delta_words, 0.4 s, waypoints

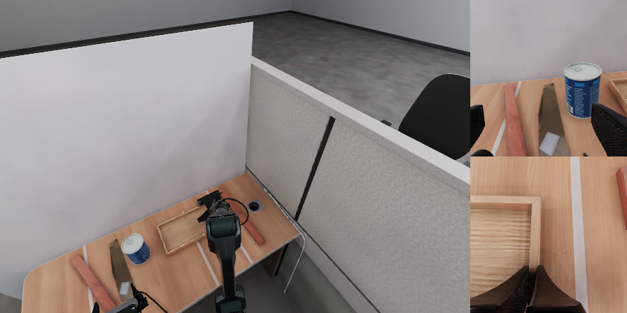R -116 949 587, -24 88 40, 86 0 51, 8. L -381 802 198, -54 24 80, 84 11 54, 100. Camera 973, 0 69 73, 100 0 0

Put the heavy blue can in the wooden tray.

R right 5 up 26 near 1 tipaway 0 open 29 L left 2 up 2 away 10 tipnear 4 cw 1 tipright 3
